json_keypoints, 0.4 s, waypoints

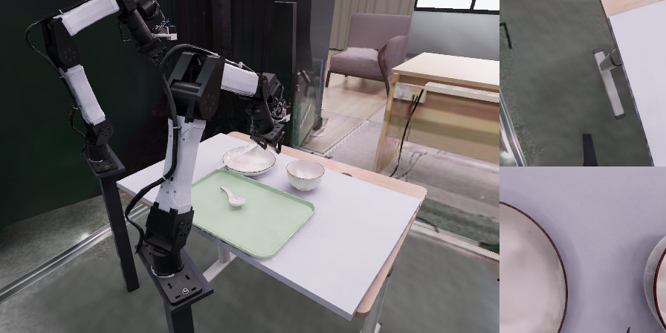R 432 -113 108, 41 10 -91, 26 -96 1, 46. L 274 355 301, 44 -1 -90, 1 -100 2, 92. Camera -160 -867 578, 49 72 -49, 83 -56 0
{"right": {"points": [383.0, -125.2, 216.4, 423.8, -81.0, 107.4, 441.2, -145.0, 108.1]}, "left": {"points": [221.7, 356.4, 408.7, 274.8, 299.3, 301.7, 273.8, 411.1, 300.0]}}

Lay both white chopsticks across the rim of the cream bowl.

{"right": {"points": [326.8, -5.2, 232.4, 373.9, 47.4, 129.7, 397.0, -15.1, 129.9]}, "left": {"points": [221.7, 356.4, 408.8, 274.8, 299.3, 301.8, 273.9, 411.1, 300.1]}}
